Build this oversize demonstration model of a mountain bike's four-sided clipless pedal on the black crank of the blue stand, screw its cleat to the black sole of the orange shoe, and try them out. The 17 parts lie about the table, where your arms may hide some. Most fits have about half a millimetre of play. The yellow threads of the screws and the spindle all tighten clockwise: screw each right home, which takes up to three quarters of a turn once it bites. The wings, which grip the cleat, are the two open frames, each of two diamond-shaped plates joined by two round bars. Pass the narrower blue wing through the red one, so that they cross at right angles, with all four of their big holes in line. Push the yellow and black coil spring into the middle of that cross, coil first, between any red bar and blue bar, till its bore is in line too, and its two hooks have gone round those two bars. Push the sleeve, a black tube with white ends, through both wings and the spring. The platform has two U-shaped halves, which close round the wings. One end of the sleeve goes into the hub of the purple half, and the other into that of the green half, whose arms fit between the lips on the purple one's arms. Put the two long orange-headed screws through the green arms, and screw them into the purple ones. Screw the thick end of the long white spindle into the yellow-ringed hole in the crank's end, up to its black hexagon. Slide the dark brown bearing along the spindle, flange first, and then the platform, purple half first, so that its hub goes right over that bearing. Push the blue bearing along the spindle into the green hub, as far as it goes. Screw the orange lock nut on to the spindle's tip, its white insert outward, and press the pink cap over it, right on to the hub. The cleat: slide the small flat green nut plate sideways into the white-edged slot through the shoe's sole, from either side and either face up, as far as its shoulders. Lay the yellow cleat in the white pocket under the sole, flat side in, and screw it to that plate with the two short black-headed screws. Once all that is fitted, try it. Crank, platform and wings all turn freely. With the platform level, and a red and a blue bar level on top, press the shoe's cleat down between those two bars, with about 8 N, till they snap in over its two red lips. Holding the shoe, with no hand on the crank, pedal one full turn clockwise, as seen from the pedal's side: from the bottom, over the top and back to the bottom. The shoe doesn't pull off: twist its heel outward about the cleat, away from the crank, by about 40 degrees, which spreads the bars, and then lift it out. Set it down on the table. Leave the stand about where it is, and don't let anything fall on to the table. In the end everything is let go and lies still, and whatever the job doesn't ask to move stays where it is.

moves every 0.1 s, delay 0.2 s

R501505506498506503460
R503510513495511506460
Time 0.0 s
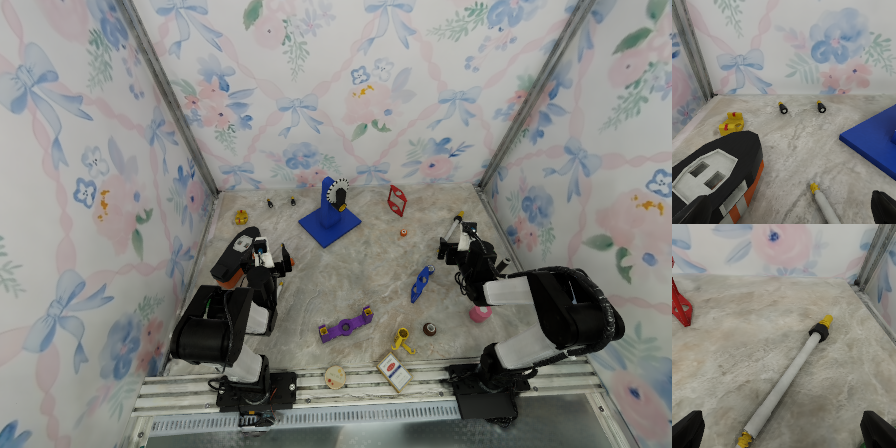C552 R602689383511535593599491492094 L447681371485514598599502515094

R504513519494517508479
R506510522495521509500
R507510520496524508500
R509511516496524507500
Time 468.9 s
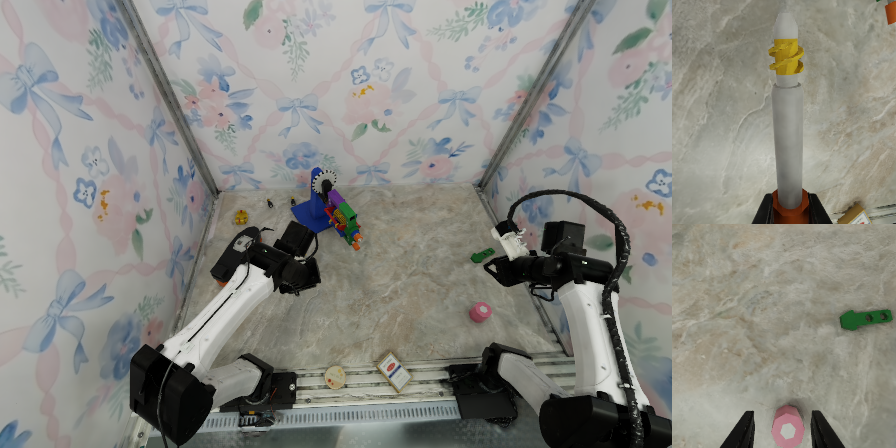C552 R605661342483581556596500529033 L485672337525592530594469517018

L538477521504492484490
L541476520504492483490
L550475522503492481490
L539477519503494484490
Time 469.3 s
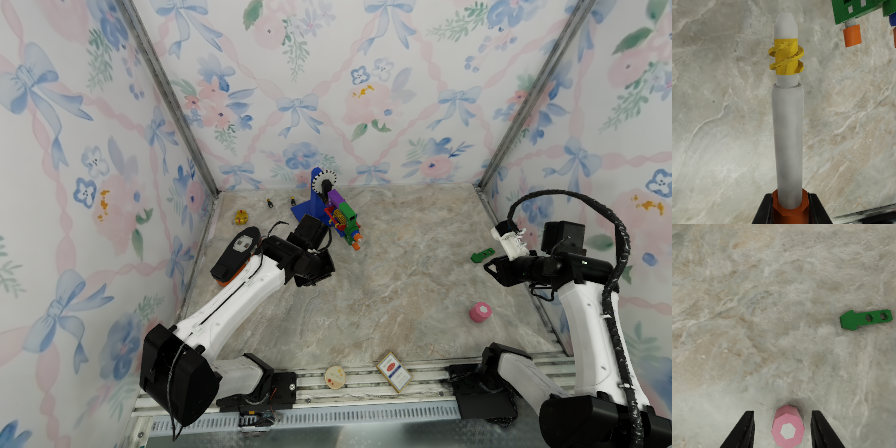C552 R605661342483581556596500529033 L495669343532589533588459524018

L540476518503494484490
L543475516502494483490
L552474516502494481490
L555474516501494480490
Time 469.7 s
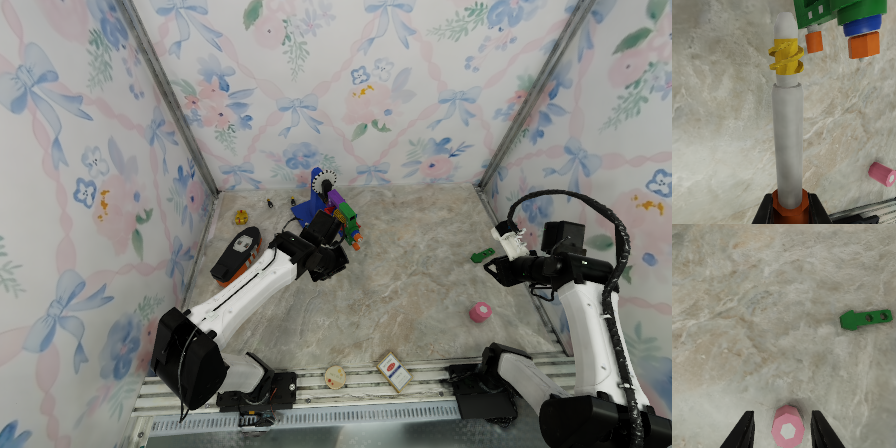C552 R605661342483581556596500529033 L505668347539585534582451529018

L552474515500494480490
L547473514500494481490
L541474513500495483490
L529476510501496486490
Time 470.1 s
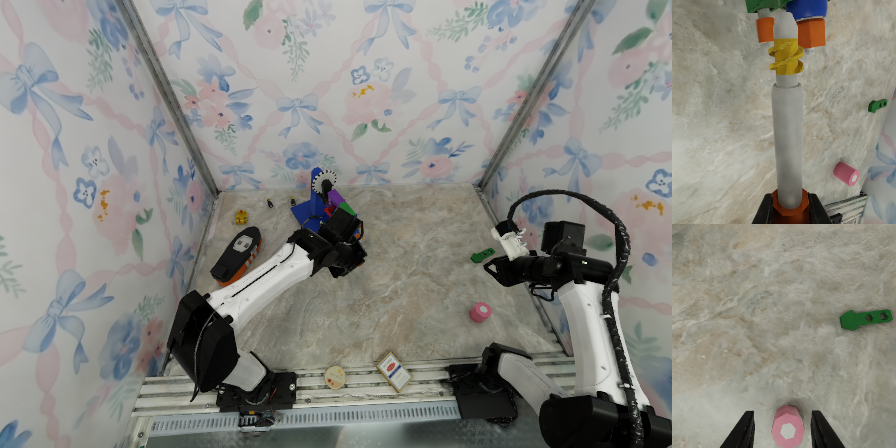C552 R605661342483581556596500529033 L518666350548581535574442533018

L524478512501497487490
L521479513501497488490
L522479514501498489490
L520480514502498489490
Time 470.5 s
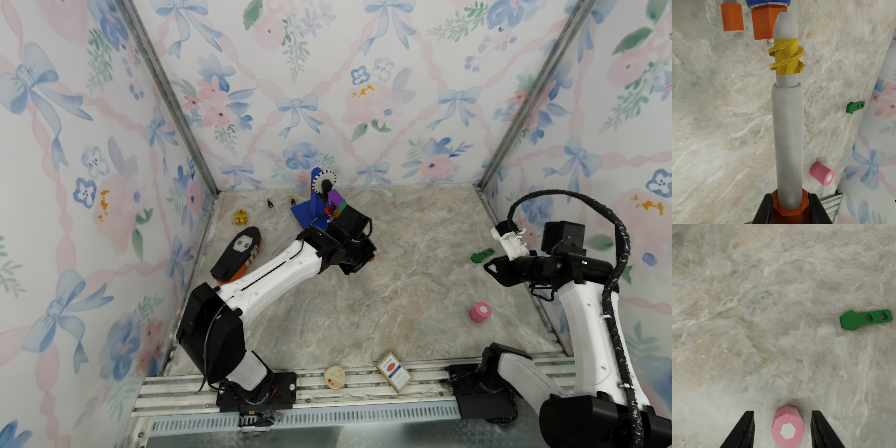C552 R605661342483581556596500529033 L525664352553577535568437537018

L515480514503499491490
L510481514503499492490
L508481514503500493490
L505482516503500493490
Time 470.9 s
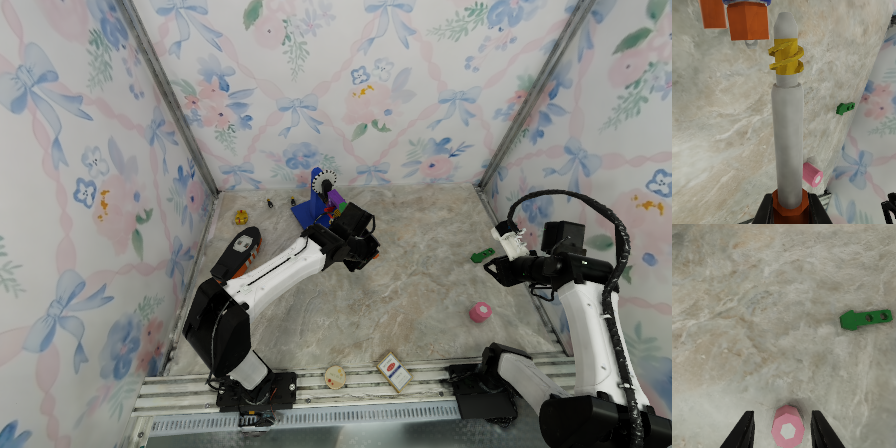C552 R605661342483581556596500529033 L528663354555576535565435539018

L504483514503500494490
L506483512504500494490
L508483509504501495490
L508483508504501495490
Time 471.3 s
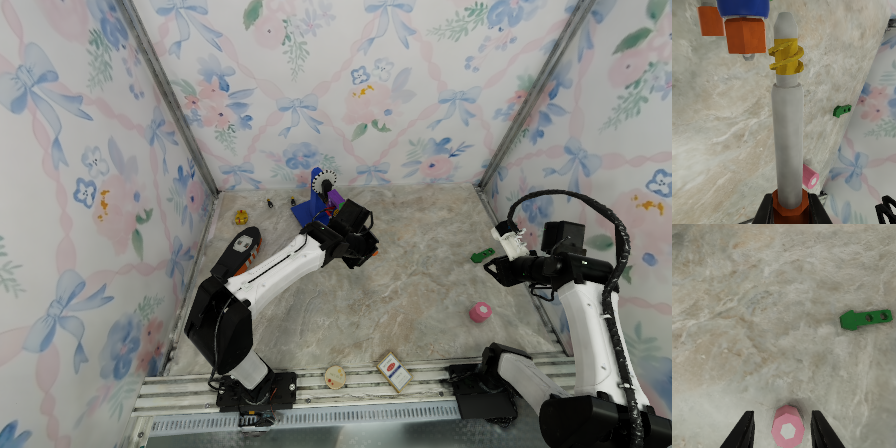C552 R605661342483581556596500529033 L527663356556575535563434540018

L508483508504501495490
L507484507504501495490
L506486507504501495490
L504491505503501497490
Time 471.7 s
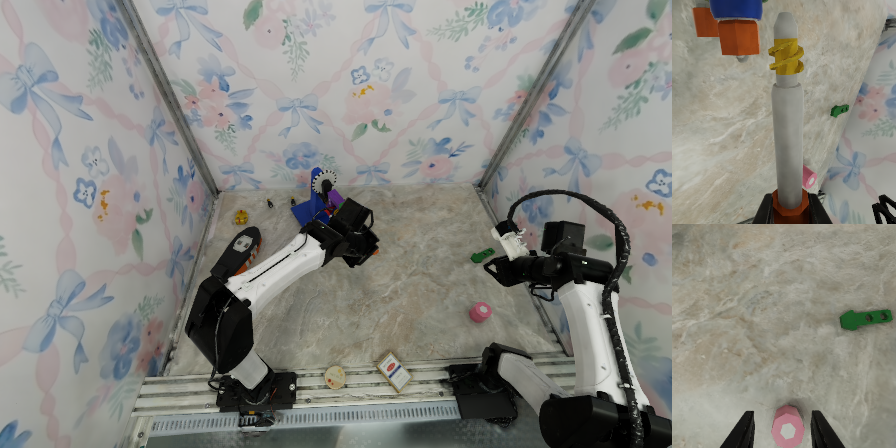C552 R605661342483581556596500529033 L528662356557574536563433540018

L502495503
L501497502
hold
hold
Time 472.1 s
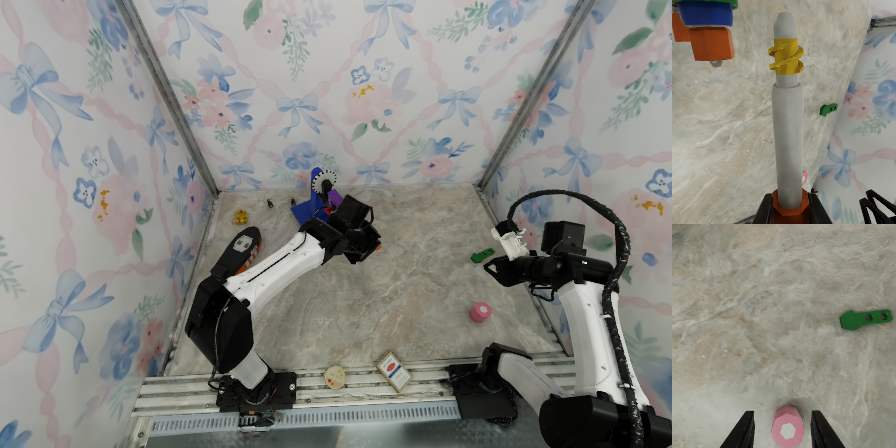C552 R605661342483581556596500529033 L529659358559571537561430537018

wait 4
L498502502
L496503505501498501490
L495503507
L497503505
L498503503
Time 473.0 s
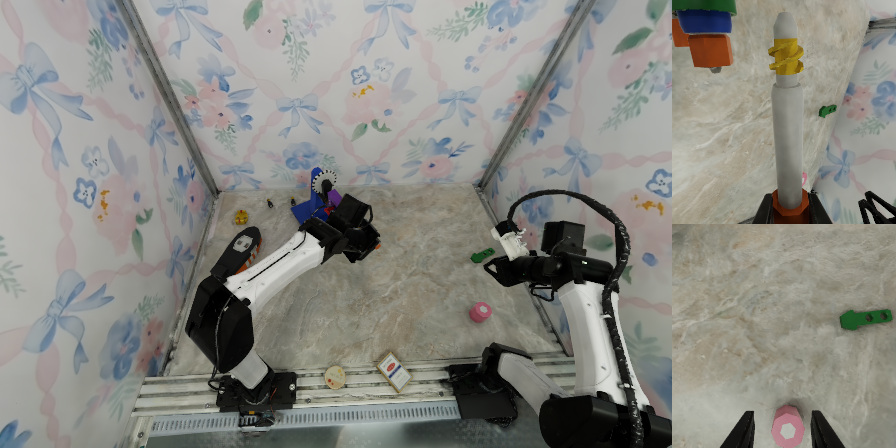C552 R605661342483581556596500529033 L529659359559571538561430537018

L499503501
L499502500
L499502500
L499502500
L499502500
L499502500
L499502500
L499502499
L499502499
L499502499
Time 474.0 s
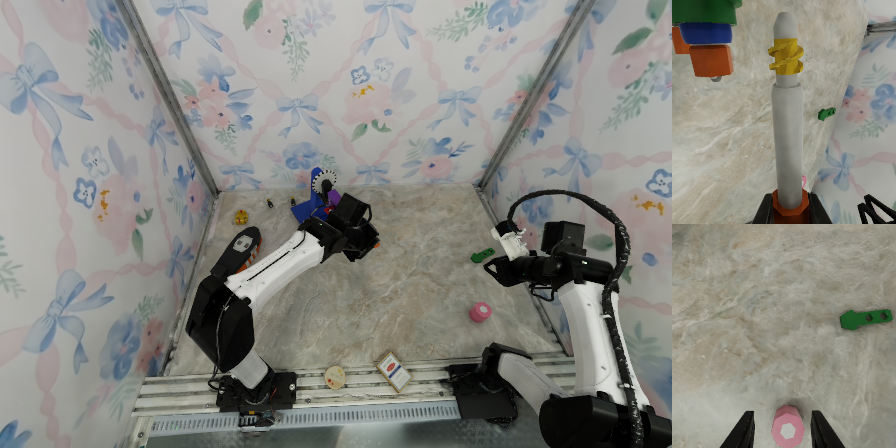C552 R605661342483581556596500529033 L528659360559571539560429537018

L499502499
L498502502500500500508
L497501505
L495500508
L495500510
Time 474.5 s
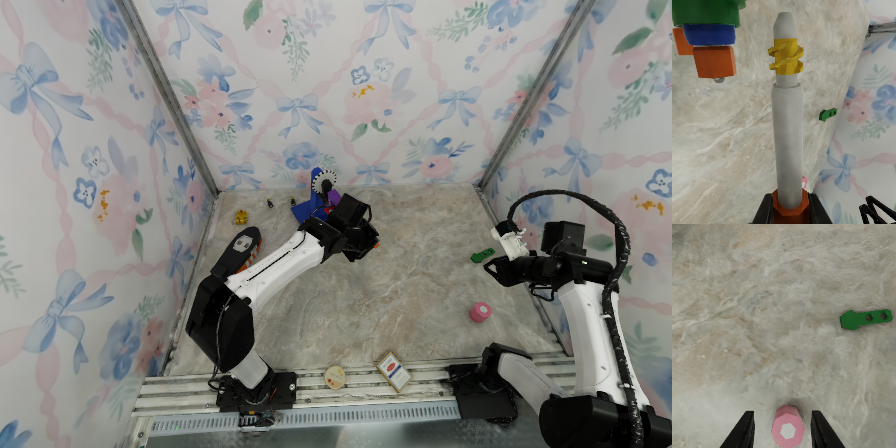C552 R605661342483581556596500529033 L528660360559571539561430537018

L496500509
L497498508
L499496506500503499500
L499495508
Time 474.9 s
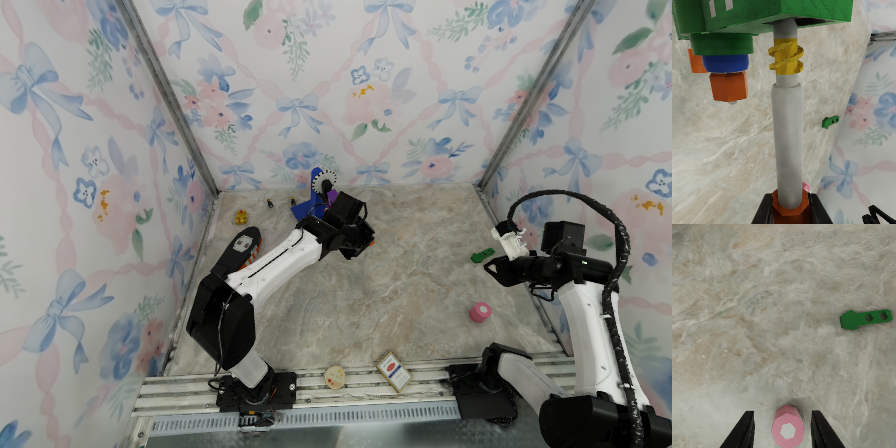C552 R605661342483581556596500529033 L525661363557572540561430538019

L498496510
L497497509
L497497506
L496497505
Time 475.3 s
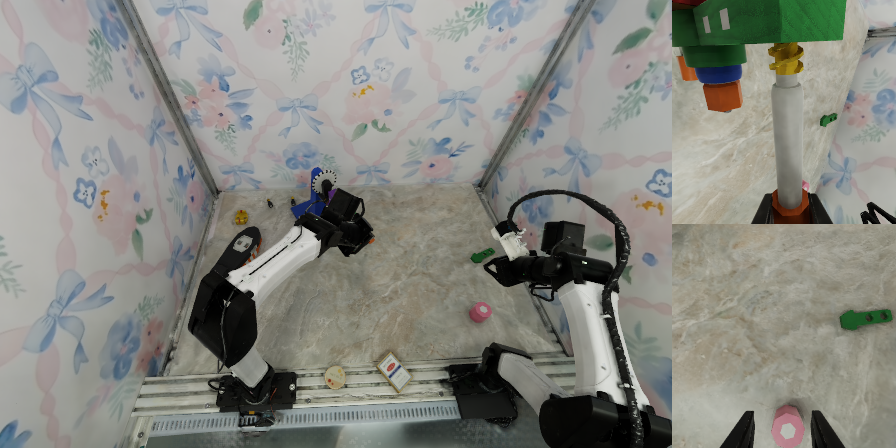C552 R605661342483581556596500529033 L525660364559571539561429536019

L496498505
L496498505
L496498505
L496498505
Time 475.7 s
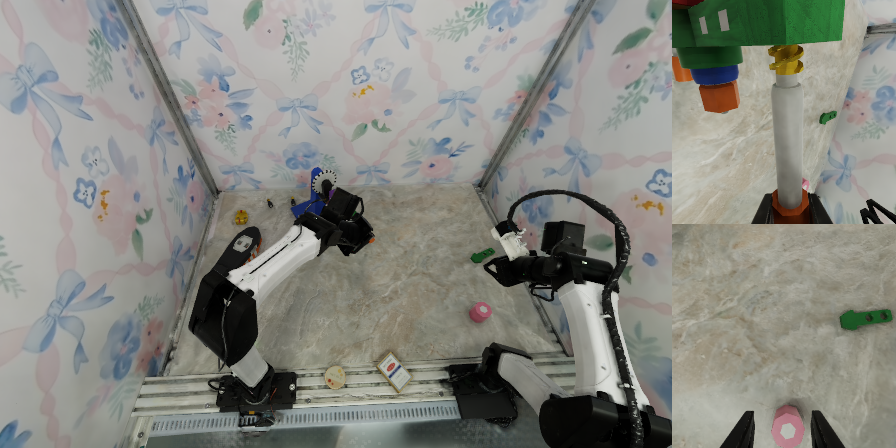C552 R605661342483581556596500529033 L525660365560570538561429535019

L497498504
L497499503
hold
L502500498
